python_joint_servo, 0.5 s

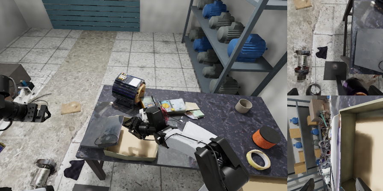R joints 32 94 49 10 -33 65, 319 9 132, 30 83 -47, -9 -47 -88, 58. L joints 19 77 92 -79 9 17, 278 368 282, 46 -1 -89, 0 -100 1, 94. Camera -71 -63 801, 67 -1 -74, 2 -100 2
right.servo_j([0.565, 1.634, 0.861, 0.176, -0.568, 1.132])
right.gripper.move(0.058)
left.servo_j([0.339, 1.338, 1.600, -1.385, 0.166, 0.299])
left.gripper.move(0.094)

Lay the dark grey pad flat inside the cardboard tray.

right.servo_j([0.637, 1.754, 0.904, 0.268, -0.513, 1.177])
